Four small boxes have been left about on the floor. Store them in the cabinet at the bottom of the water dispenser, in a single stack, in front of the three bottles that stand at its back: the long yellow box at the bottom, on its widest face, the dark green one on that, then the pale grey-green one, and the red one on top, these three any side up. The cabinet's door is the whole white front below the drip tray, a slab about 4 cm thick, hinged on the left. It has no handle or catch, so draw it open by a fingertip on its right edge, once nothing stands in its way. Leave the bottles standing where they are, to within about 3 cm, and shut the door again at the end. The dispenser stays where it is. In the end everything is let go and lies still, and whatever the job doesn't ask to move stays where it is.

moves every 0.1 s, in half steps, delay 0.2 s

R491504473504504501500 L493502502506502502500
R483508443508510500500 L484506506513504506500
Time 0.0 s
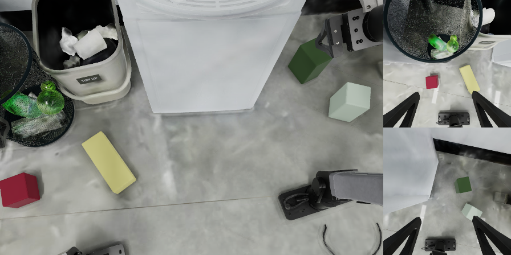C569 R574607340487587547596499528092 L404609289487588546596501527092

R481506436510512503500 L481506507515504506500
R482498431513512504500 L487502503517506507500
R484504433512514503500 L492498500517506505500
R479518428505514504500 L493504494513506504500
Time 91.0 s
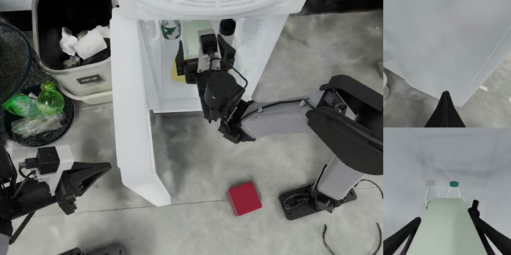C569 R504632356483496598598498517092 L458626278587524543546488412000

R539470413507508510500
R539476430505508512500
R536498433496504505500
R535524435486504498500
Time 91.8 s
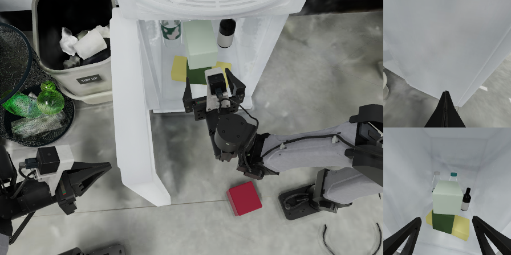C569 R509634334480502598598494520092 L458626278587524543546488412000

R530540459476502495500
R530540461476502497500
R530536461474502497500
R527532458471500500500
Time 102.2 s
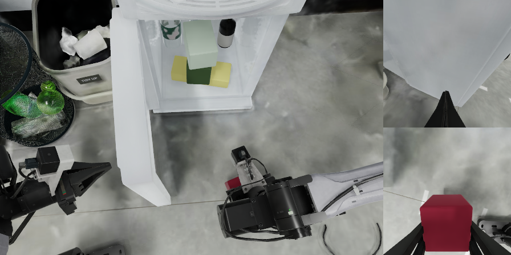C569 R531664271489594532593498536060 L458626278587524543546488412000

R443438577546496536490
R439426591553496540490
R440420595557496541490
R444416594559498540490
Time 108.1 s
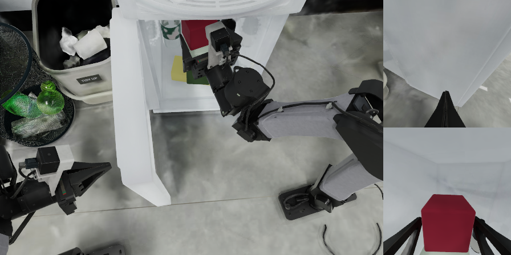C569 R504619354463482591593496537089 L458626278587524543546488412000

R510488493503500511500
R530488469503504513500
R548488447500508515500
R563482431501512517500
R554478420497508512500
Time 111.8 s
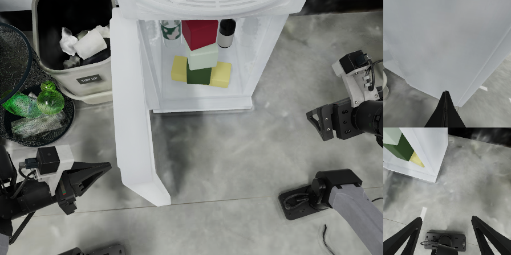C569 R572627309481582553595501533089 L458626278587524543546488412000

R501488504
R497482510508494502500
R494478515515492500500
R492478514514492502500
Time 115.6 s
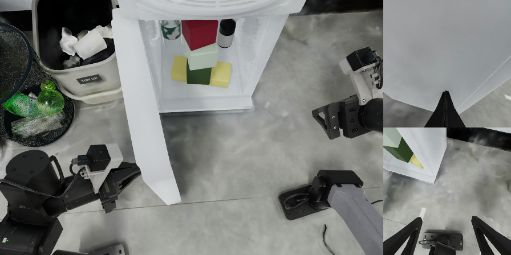C569 R574625310481581555594500534089 L478627279588527539544487411000

R499494504 L544470566522462490500
R499494504 L540466572522462488500
R501494504 L545458577527462487500
R501494504 L560450575530466483500
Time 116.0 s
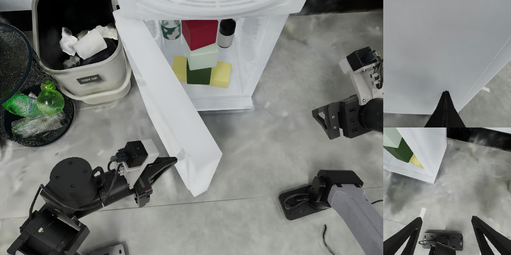C569 R574625310481581555594500534089 L491628283585526545549490413000

R499494504 L547442563530472483500
R499494504 L540426572533470480500
R499494504 L546406580538470477500
R501494504 L561406586540472478500
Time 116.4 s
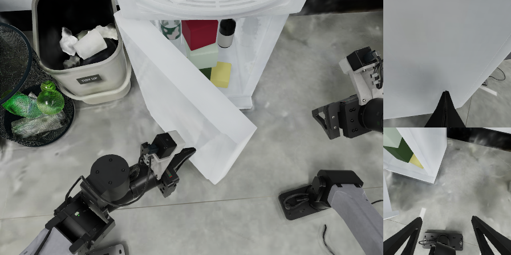C569 R574625310481581555594500534089 L500633289581527553556493418000

R499494504 L546412571535476479500
R499494504 L539414575535476479500
R499494504 L537416583536476481500
R501494504 L549424593536476483500
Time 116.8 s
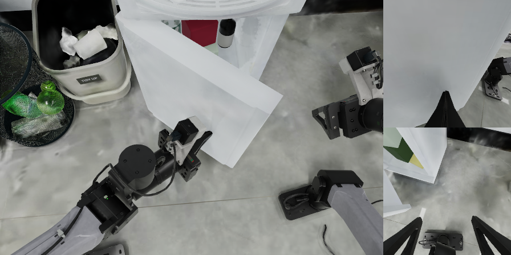C569 R574625310481581555594500534089 L509632298577522560562498421000

R501494504 L535430574533478485500
R499494504 L526430576533478485500
R499494504 L522432583533478485500
R499494504 L526434599533476486500
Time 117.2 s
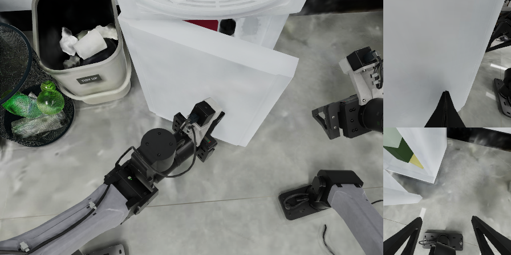C569 R574625310480581555594500534089 L516631308573517566566503425000

R499494504 L514438583530478488500
R499494504 L502440588529478487500
R501494504 L493442598529478487500
R501494504 L494444602528478489500
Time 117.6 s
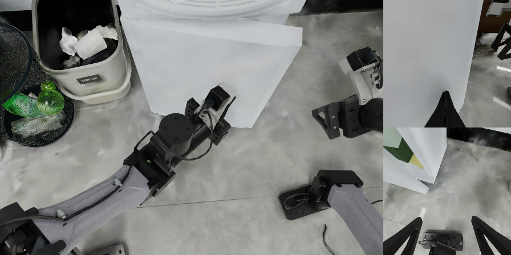C569 R574625310480581555594500534089 L522630318571513569569507428000

R501496504 L492450587526480491500
R499496504 L492450566524484490500
R499496504 L483442522519488493500
R499496504 L469434498514484494500
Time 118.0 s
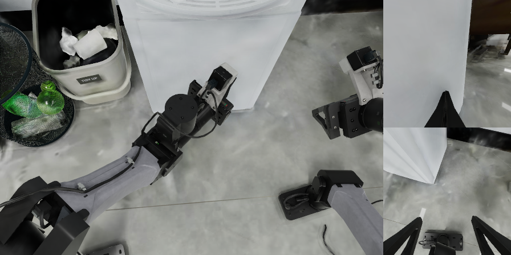C569 R574625310480581555594500534089 L522629329567510573573510432000

R499496504 L453414468512482495500
R499496504 L444396441511484497500
R501496504 L443390423509486496540
R501496504 L452404420507488498540
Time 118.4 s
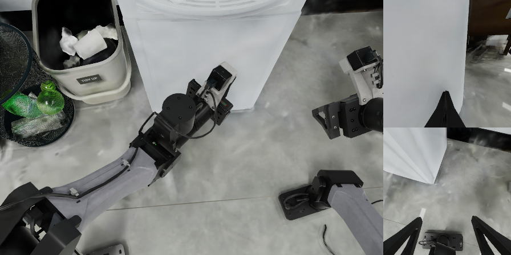C569 R574625310480581555594500534089 L521624327567508573573511432000

R501496504 L453426424502488501540
R499496504 L449442430499488504540
R501496504 L465470455496492505540
R501496504 L482494476495496503526
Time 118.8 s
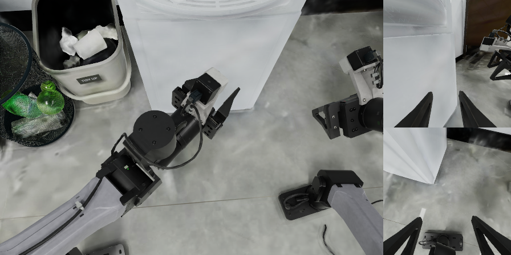C569 R574625310480581555594500534089 L515606313568502574573511433056

R501496504 L497518495493498502510
R499496504 L500520500493498502500
R499496504 L499512502
R499496504 L499506502
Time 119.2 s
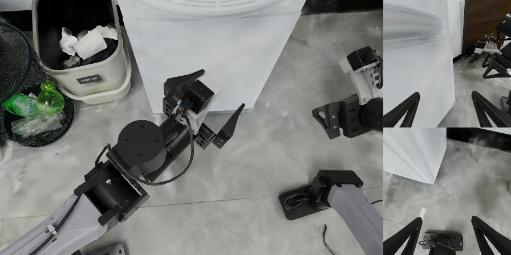C569 R574625310480581555594500534089 L512603308568505573573511432091

R499496504
R501496504
R501496504
R501496504
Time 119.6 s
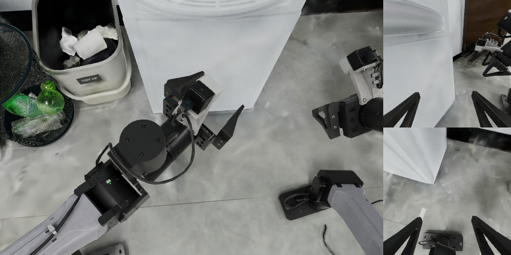C569 R574625310480581555594500534089 L512604308568507573573511432091

R499496504
R501496504
R501496504
R501496504 L497496503
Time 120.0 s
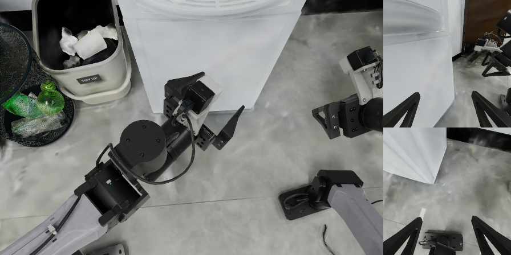C569 R574625310480581555594500534089 L512604307568507573572510432091

R499496504 L497494503
R499496504 L497494503
R499496504 L497492503
R501496504 L499492504
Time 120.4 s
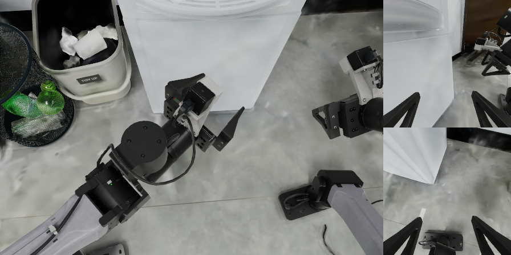C569 R574625310480581555594500534089 L512605307568507573572510432091

R501496504 L499490504
R501496504 L499490504
R499496504 L499488504
R501496502 L497488503
R501496504 L497490503
R501496504 L499490502
R499496504 L498490501
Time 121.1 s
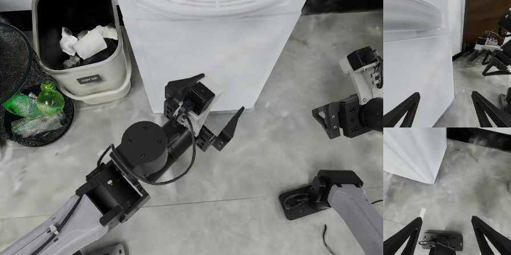C569 R574625310480581555594500534089 L512605307568507573573510432091

R499496504 L498492501
R499496504 L499492502
R501496504 L499492502
R501496502 L499492502
R501496504 L499492502
R499496504 L499492502
R499496504 L499492502
R499496502 L498494501
R499496502 L499496502
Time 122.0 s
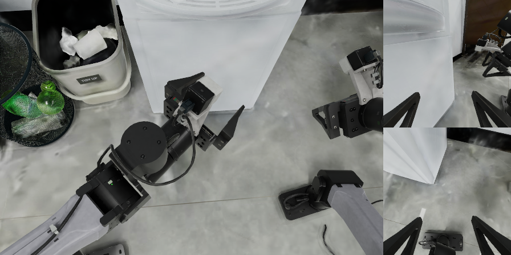C569 R574625310480581555594500534089 L512604308567506574573510432091

done
